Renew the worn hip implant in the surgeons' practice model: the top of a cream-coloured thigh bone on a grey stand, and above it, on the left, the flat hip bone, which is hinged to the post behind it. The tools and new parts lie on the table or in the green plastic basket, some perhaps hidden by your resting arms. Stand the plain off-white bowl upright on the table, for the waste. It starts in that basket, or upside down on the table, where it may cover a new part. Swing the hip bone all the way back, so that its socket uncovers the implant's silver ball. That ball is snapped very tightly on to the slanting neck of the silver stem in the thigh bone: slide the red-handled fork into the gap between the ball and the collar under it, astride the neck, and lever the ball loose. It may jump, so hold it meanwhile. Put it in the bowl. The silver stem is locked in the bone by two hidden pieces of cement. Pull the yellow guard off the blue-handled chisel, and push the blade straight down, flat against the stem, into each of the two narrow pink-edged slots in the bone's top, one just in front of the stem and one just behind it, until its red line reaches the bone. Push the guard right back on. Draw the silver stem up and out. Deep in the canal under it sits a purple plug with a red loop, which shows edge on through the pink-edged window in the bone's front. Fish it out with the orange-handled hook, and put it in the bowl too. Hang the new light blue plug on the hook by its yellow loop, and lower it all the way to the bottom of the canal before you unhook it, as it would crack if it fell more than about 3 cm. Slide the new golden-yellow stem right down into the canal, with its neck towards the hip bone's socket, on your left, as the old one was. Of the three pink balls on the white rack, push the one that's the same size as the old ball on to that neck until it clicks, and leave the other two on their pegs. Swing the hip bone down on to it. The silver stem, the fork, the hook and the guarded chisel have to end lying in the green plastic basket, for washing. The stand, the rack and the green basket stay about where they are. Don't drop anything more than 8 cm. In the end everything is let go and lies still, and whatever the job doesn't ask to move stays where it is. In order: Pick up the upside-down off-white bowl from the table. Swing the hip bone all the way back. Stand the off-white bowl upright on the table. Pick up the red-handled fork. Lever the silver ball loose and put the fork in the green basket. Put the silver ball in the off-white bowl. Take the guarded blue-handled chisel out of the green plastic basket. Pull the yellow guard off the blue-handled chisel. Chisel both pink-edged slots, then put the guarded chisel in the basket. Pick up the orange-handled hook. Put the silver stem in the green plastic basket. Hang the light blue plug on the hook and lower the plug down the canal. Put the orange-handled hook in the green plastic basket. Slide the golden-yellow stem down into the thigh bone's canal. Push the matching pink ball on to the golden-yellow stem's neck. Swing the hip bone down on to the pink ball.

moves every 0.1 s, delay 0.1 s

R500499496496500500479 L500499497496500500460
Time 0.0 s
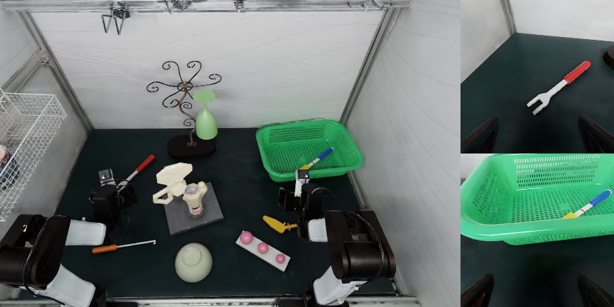C549 R558705384497549587600502502093 L398702384470541586595504532093

R500498492493500500479 L501498494493501501460
R498487491492500500489 L506483494495506500472
R497473493494500499500 L511468497499510499491
R490473490494500498500 L518462498503517498495
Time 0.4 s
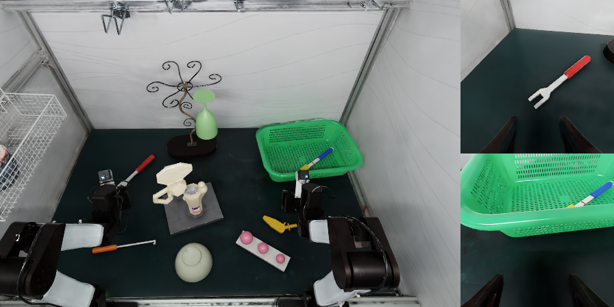C549 R558704381497554584600502502073 L399700381472544585595505529048

R483482483491500497500 L523465497505522498500
R474497473486499496500 L522480491502523499500
R472504468484499496500 L522490487501523500500
R474504469485499496500 L521498485499522500500
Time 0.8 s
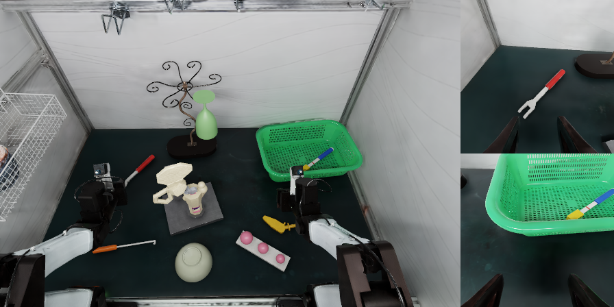C549 R549698375495561579600499508073 L405687380491537592599500510045

R475500471486500496500 L520501483499522500500
R474497472488500496500 L520499483500522500500
R471494473489499496500 L520498482501522499500
R471494472489499496500 L521497482501522499500
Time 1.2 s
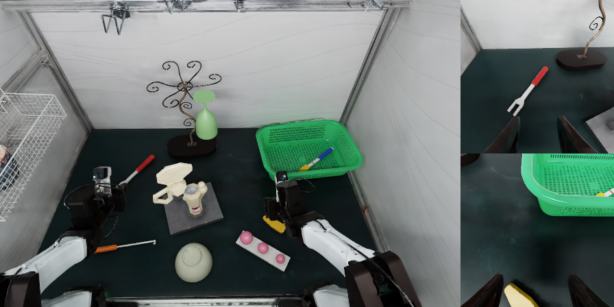C549 R538699366492571570599496515073 L409687376508536593600498492045

R471494473489499496500 L521497482501522499500
R471494473489499497500 L521496482501522500500
R484495481492501497500 L517498486501517500500
R484498481491501497500 L517498486501517500500
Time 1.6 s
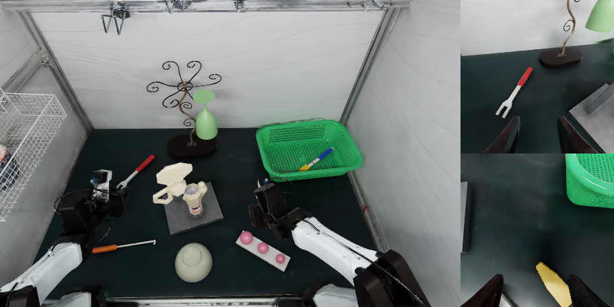C549 R527697359490577563598495521073 L412685372523534591597497477045

R480500479490500496500 L517499484501517499500
R470498475489497496500 L517497482501519499500
R478496481492499497500 L514497485501515500500
R481497481492500497500 L515497485501516500500
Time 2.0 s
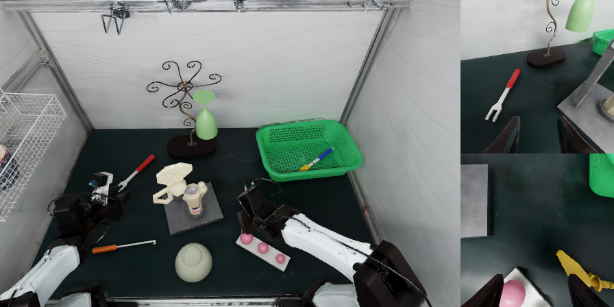C549 R517696352488583554596496528073 L416683368537532587593496462045

R479498480491499496500 L515496485502516500500
R470497476490497495500 L514493484503518499500
R478496482492498496500 L512493487503515499500
R479497481492499496500 L512492487503515499500
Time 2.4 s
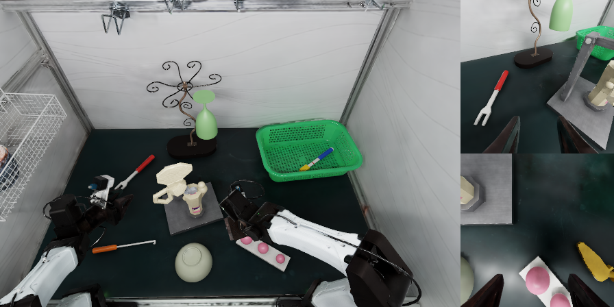C549 R508696347488587547594495533073 L418683365547531583588495452045

R478498479491498496500 L513490487504515500500
R469498475490496496500 L513488486504516500500
R477498480492497497500 L511488489504513500500
R478498479491497497500 L511486490505514500500
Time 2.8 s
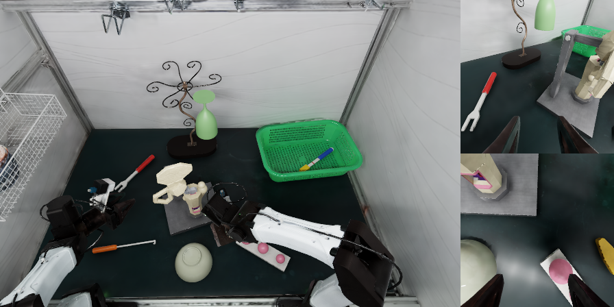C549 R497695340488591539592496539073 L421683362557529576581495441045

R476498477490497496500 L511485489505515499500
R467498474488495496500 L511484488505516499500
R476499478490496497500 L509487490504514499500
R479500478490497496500 L511488489503515499500
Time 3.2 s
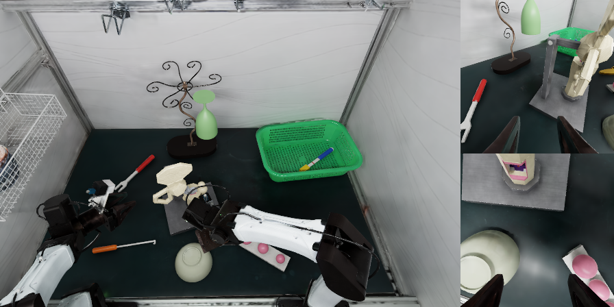C549 R489695335487594532590497544073 L423681359565527571575496434045

R481500477490497495500 L512489488503515499500
R476499476490496495500 L512489487503515499500
R479500477491496496500 L510489488503514498500
R491500483493498496500 L507491490502510498500
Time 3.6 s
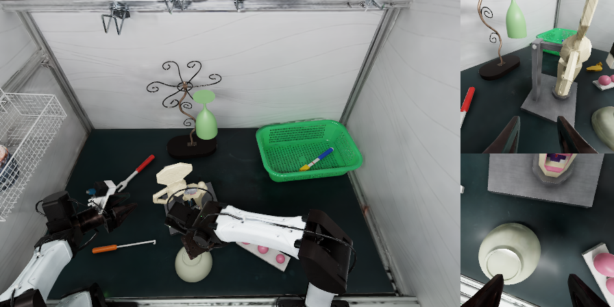C549 R480694330488596524588499548073 L426679357573525564566497425045

R494500486494499496500 L508492490502510498500
R495500487494499495500 L508491490502511498500
R493500488495499496500 L508490490503511498500
R493500488495499496500 L508490491503510498500
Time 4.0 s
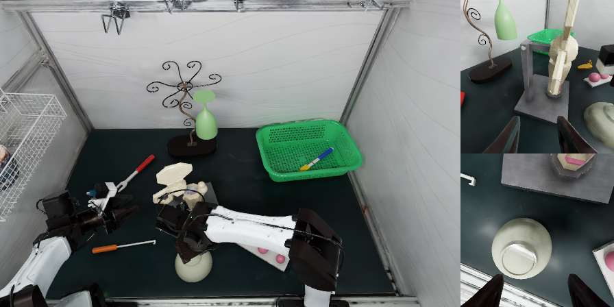C549 R476694327489597519587500550073 L427679355578525558560498420045

R496500489495499496500 L508491490502509498500
R496500490496499496500 L507491491502509498500
R497500490496499496500 L507490492502509498500
R498500491497499497500 L507489493502509497500
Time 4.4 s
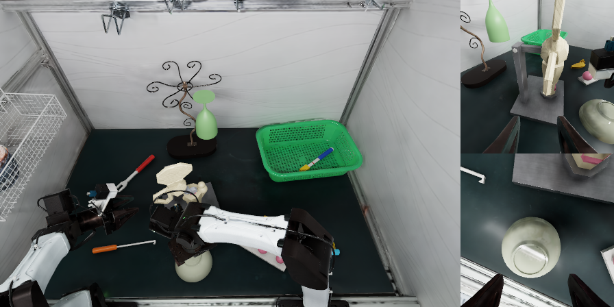C549 R472694325489598516586501551073 L429678354582524553554499416045

R498500492497499497500 L507489493502509497500
R500500494498500497500 L506489494501507497500
R501500495498500497500 L505490495501505497500
R502500495498500497500 L504491495501504497500
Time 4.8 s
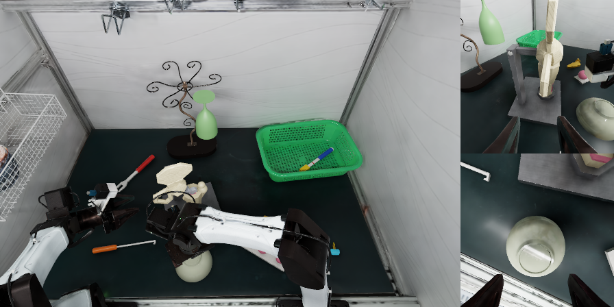C549 R471694324489598515585502552073 L429677353584524549551500414045

R503500495498500497500 L503491496501504497500
R503500496499500497500 L503491496501504497500
R503500496499500497500 L503491496501503497500
R502500496 L503492497501503498500
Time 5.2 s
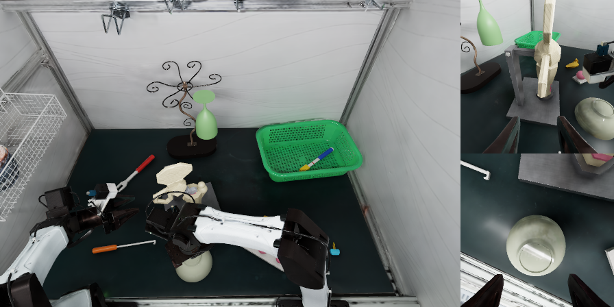C549 R471694323490598515585501552073 L430676353585523548549500413045

R502500498 L502495498
R502500499 L501496499
hold
hold
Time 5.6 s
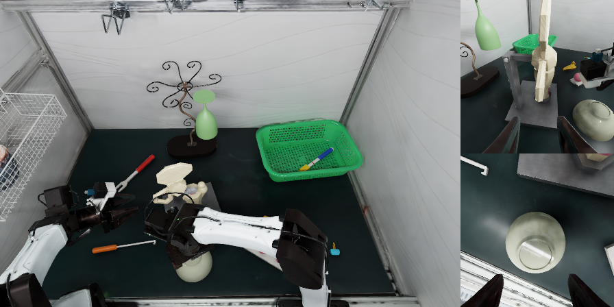C549 R472694323492599514585500552073 L430675352586521547548500412045

hold
hold
R498505503500502501500 L502501504500499500500
R497510505499503501500 L504500507501498500500
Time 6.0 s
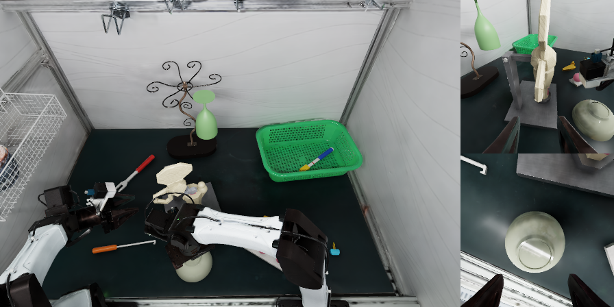C549 R472694323492599514586500552073 L430675352586521547548500412045

R496519506498504501500 L511502510
R497527506498505500500 L517506510
R498527505498504500500 L521508512500496501500
R501523504498503500500 L518507515500495501500
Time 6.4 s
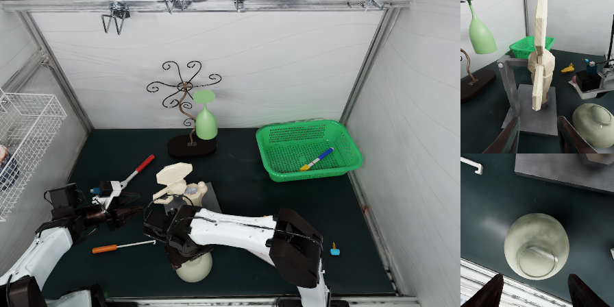C549 R471699323493599513587500550073 L435675353588520544545500411045

R500517504 L514505516501494501500
R500511504 L507502515501493501500
R501509503 L505505513500493501500
R502509503 L505506511500494501500
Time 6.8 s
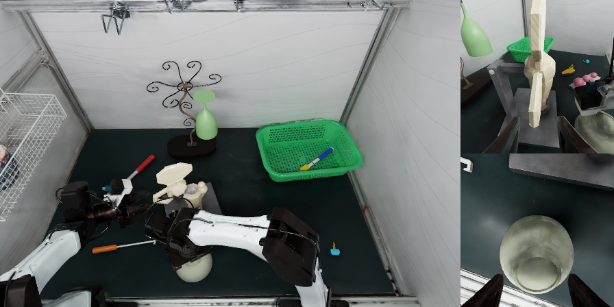C549 R470702324493599512587500549073 L441676356588519544545501411045

R504509502 L506508510499495501500
R504508502 L506509510499495501500
R504508502 L505508509499495501500
R504507502 L504508507499496501500
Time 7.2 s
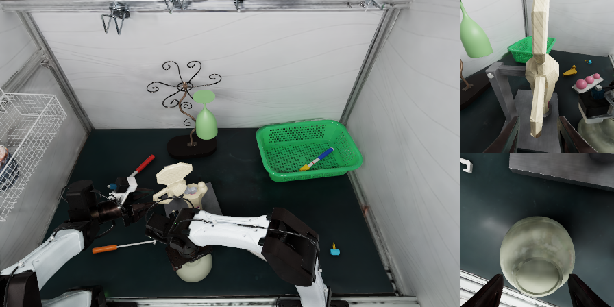C549 R470703324493599512587500549073 L443676358587520545545501411045

R504507502 L504509505499496501500
R503506502 L502508504499496501500
R501503501 L501507503499496501500
L499506503499496501500
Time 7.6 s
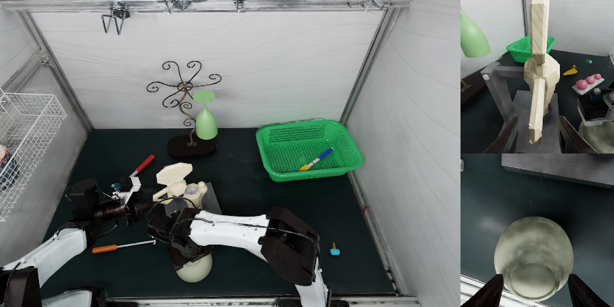C549 R471704324493599512588501548073 L445677358587520544545501411045

L499507503499496501500
L499506503499496501500
L499506503499496501500
L499505503499497500500
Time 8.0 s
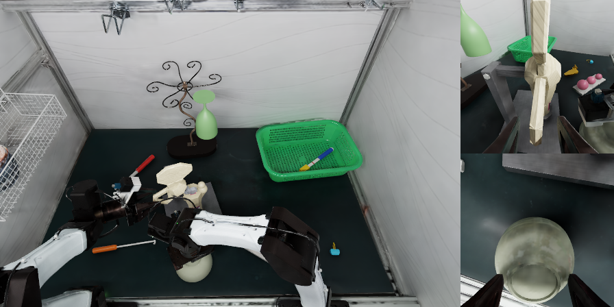C549 R471705324493599512588501548073 L445678359587521546546501411045

L499503502
L499502501
L500500501
hold
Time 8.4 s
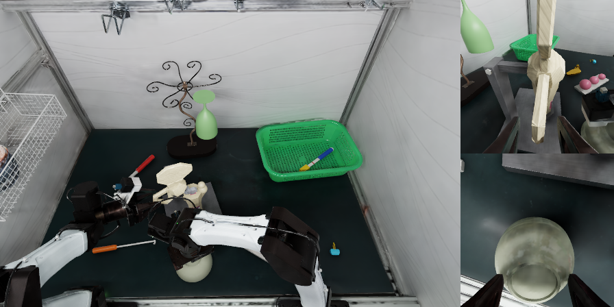C549 R471705324493599512588501548073 L445679359586521547548500412045

hold
hold
hold
R500500500500500499460 L500500499500500500464
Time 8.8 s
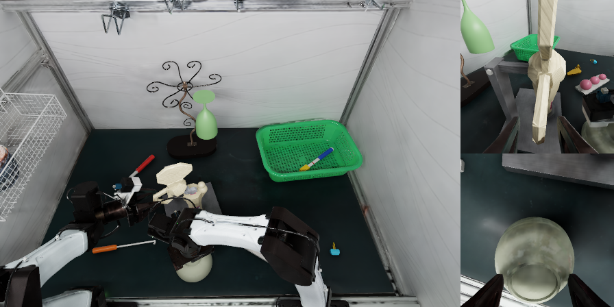C549 R471705324493599512588501548073 L445679359586521547548500413045

R500500500500500499460 L500500499500500500464
R501502500500500499460 L500500499500500500483
R501503500500500499460 L500500500499500500495
R501503500500500499460 L500500500499500500495
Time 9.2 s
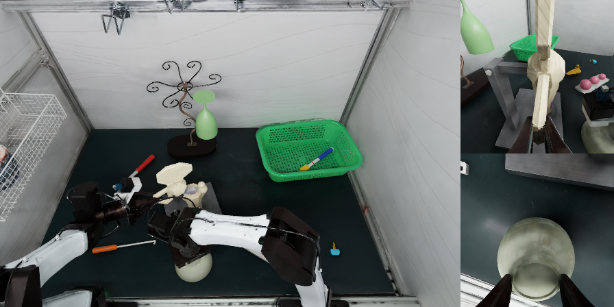C549 R470704324492599512588502548053 L445679359586521547548501412015

R501503500500500499460 L500500500499500500495
R501503500 L500500500499500500505
R501503500
R501502500
R501502500
R501502500
R501502500
R501502500
R501502500
R501502500
R501502500
R501502500
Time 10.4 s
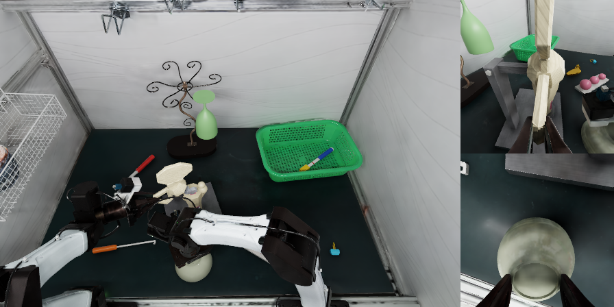C549 R470704324492599512588502548053 L445678359586521547548501412015

R501502500
R501502500
R501502500
R501502500
R504499499500500498490 L499499499495499498500
R507496498499500496490 L499497498490499495500
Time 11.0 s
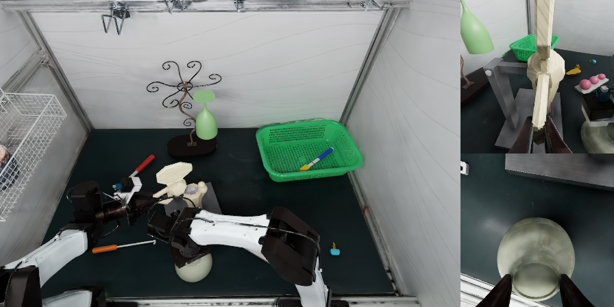C549 R470704324492599512588502548053 L445678359586521547548500412015

R509484498499500496490 L500493497484499491500
R511474497499500495490 L500489496479499488500
R508465498499500497490 L500486496476498485500
R502456500501500500490 L500484497474498484500
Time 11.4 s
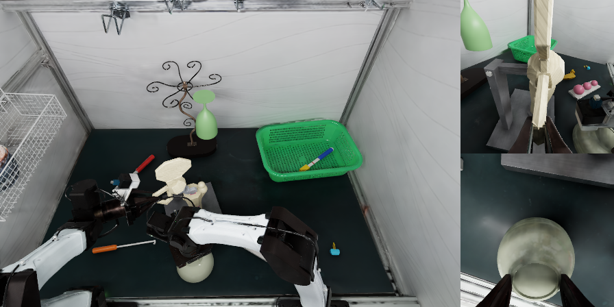C549 R473702324498600510588497548053 L445675358587519544548484413015

R494459503502500505490 L499483499473497484500
R491466504503500506490 L498482500473497484500
R495475503503500505490 L498483501473496484500
R496477502502500505490 L497483502474495484500
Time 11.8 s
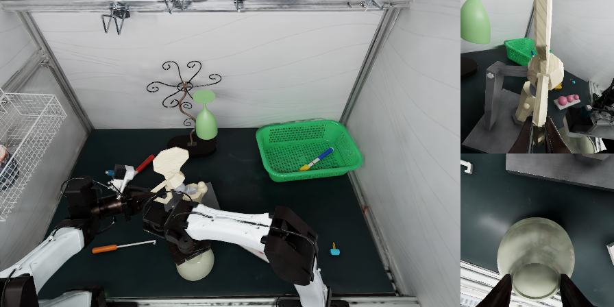C549 R472697324497599510588498548053 L446670358589516542545461420015

R495478503503500505490 L497483504474494485500
R495478503503500505490 L496484505473494485500
R494478503503500506490 L496484506473494485500
R494477504503500506490 L495485507473494485500
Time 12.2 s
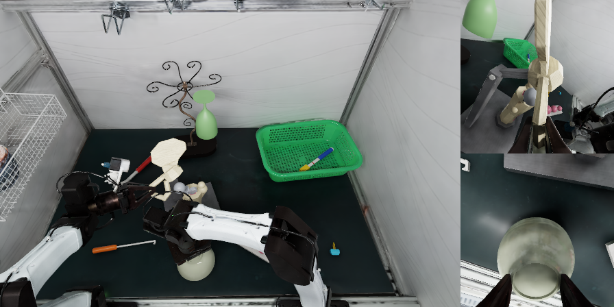C549 R472697324498600510588497548053 L445664359590513543540435435015

R495479503503500506490 L495486507473493486500
R497482502502500505490 L495487508473493486500
R499486501502500503490 L495489509473492487500
R499489501502500503490 L494489510473492487500
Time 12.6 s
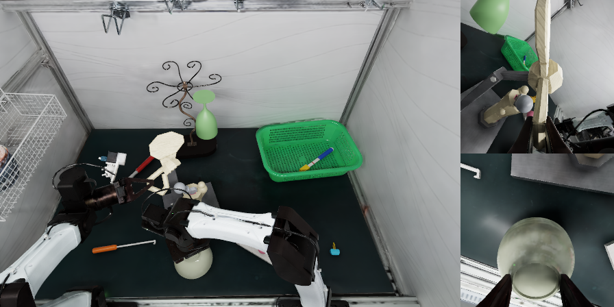C549 R471693324495599511588500547053 L445659361589511545534418454015

R499494501 L493491511472492487500
R500498501 L493492511472492487500
L493493512472492488500
R500503500 L493494512471492488500
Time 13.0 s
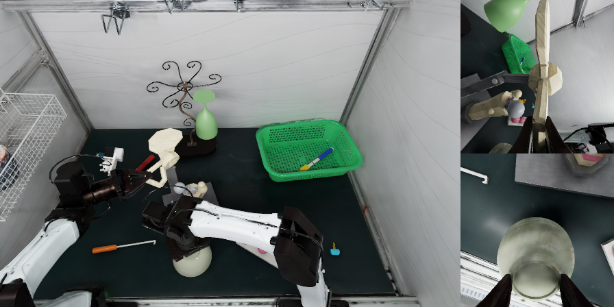C549 R471691325493599512588501547053 L444655365586512549526406477015

R500503500 L493495512472493489500
R500503500 L493496513473493490500
R501503499 L493497513473493490500
R501503499 L493497513474493491500
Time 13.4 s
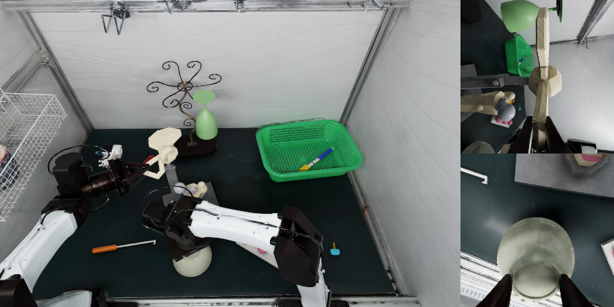C549 R471691325493599512588501547053 L442652369585515551518402499015

R501503499 L493498513475493492500
R501503500 L493500512476493493500
L494501508482495494500
L494502507484495495500
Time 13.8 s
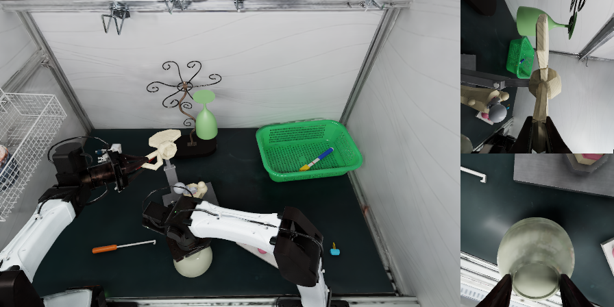C549 R471692325493599512588500547053 L441650374582521553509403524015

L495502506484496495500
L495502505486497496500
L495502504488497496500
L495502504489497497500
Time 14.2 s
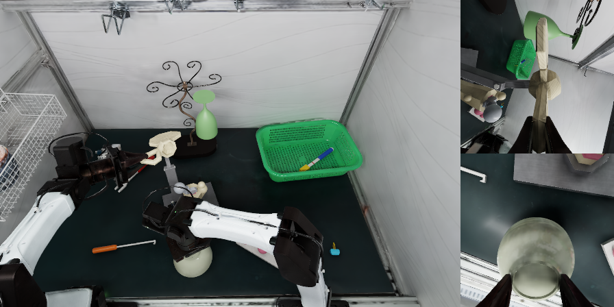C549 R471692325493599512588500547053 L440650376581525553505406535015

L495500504492498497500
L496499504494498498500
L496499502496499498500
L497499501
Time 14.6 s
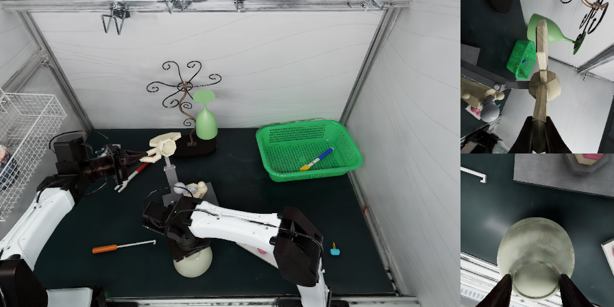C549 R471692325493599512588500547053 L440650377580527553503409541015

L497499500
L497499500
L497500500
L497499500
L497500500
L497500499
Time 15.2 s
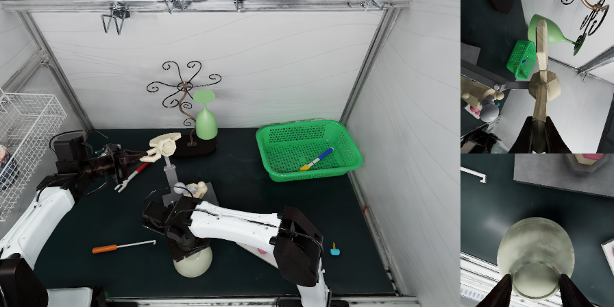C549 R471692325493599512588500547053 L440650377580527553503409542015

L498500499
L498499499
L498500499
L498499499
L498500499
R497497500499500505490 L498500499500500499531
R494494501498500510490 L498500499500500499531
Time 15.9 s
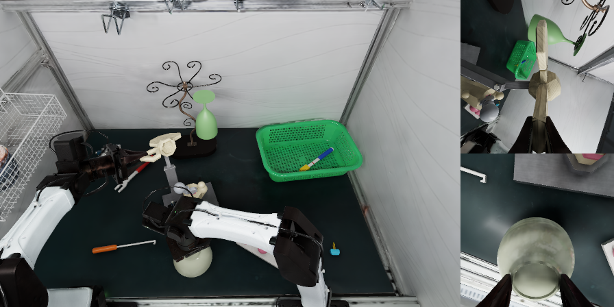C549 R471692325493599512588501547053 L439650377581527553501410544026

R496486501496501517490 L499499499502501500518
R496475502496501525490 L502497498504502501500
R499466503496502530490 L498497492503504501500
R499463502496501532490 L494498487502504501500
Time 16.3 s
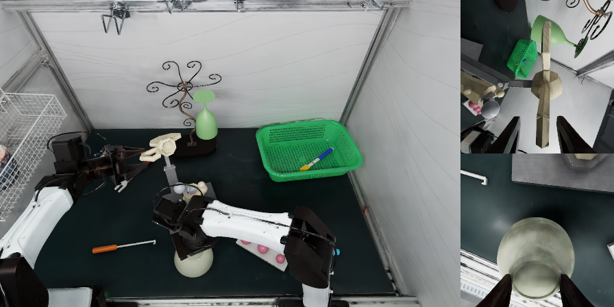C549 R474690326479597509589515543053 L438651376581527552500411546044

R497464502496501533490 L485493481504504502500
R496466501495500533490 L479487477506504502500
R496466501495499533490 L485481473513505502500
R495463501496499534490 L495477471518507503500
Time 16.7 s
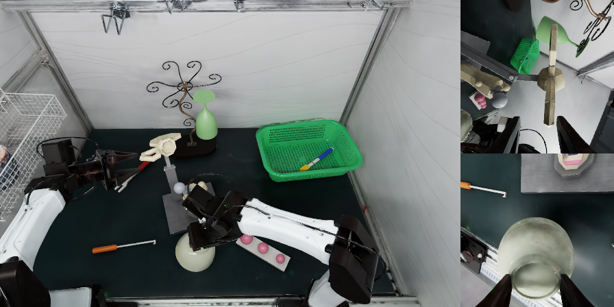C549 R480684327459591507586536537053 L432650372581528551499412548044

R493462501497499534490 L513481466521510503500
R492462500498498533490 L523489462521512503500
R489464500498498529490 L525497466519511503500
R490464501499498528490 L528497469520510503500
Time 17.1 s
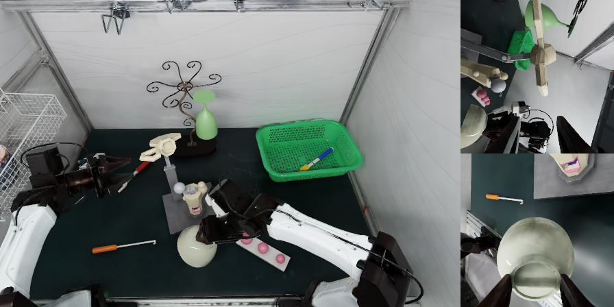C549 R484678328437577506575559530053 L435645360585520549504406533044

R492464501499498528490 L531497470522510503500
R494465501499498527490 L530497472521508503500
R495463501500498527490 L530498474522507502500
R495461501500498528490 L529499477522506502500
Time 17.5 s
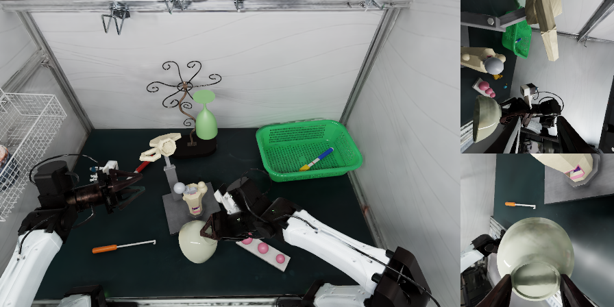C549 R487674330425565506565572524053 L445646349590514541508402516044

R495462501501498527490 L527501481521505502500
R497460501501498528490 L527500481522505502500
R498458501501498529490 L528501480523506501500
R497460501502498526490 L523501484521504501500
